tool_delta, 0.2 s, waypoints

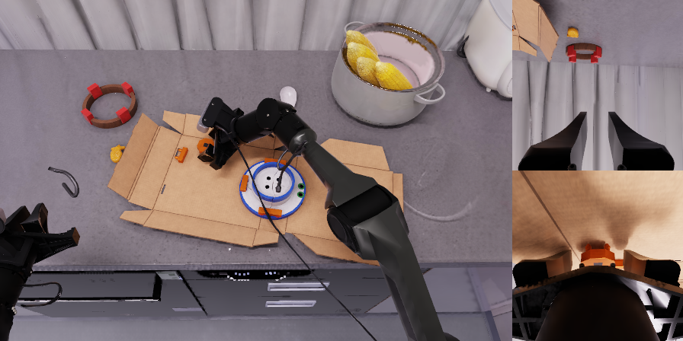R -108 688 488, -68 71 18, -28 -2 -96, 64. L -348 509 230, -18 39 90, -98 0 -20, 20. Camera 711, 0 85 52, 100 0 0

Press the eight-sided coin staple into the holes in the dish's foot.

R499502501500499499501 L500500500500500500499
